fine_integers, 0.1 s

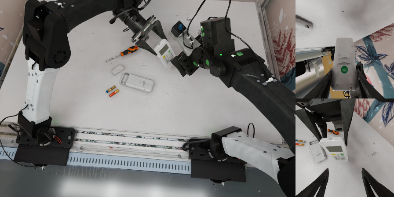R 283 -149 165, 57 44 -70, 73 -66 18, 74. L 314 -76 160, -40 -76 -51, 73 -60 32, 54. Camera -112 -70 700, 39 3 -92, 8 -100 0
28349,-14902,16516,-24786,-12196,-11417,7422,31355,-7604,16026,21326,7851,-9651,5425

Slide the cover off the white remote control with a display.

30157,-16656,16386,-26653,-8989,-10305,7418,31496,-8073,15394,22847,5495,-7279,3952
